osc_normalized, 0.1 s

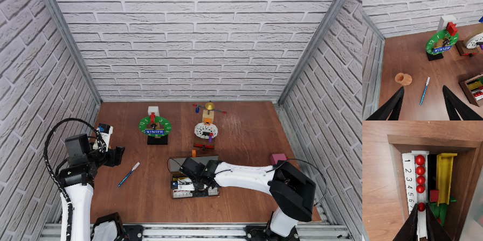R 181 -6 46, 14 18 -97, 99 8 15, 15. L 272 319 239, 76 -17 -63, -21 -98 2, 72. Camera -108 50 896, 62 0 -79, 0 -100 0

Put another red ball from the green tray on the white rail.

[0.000, 0.002, 0.001, 0.000, 0.000, 0.000, 0.76, 0.000, 0.000, 0.000, 0.000, 0.000, 0.000, -0.54]
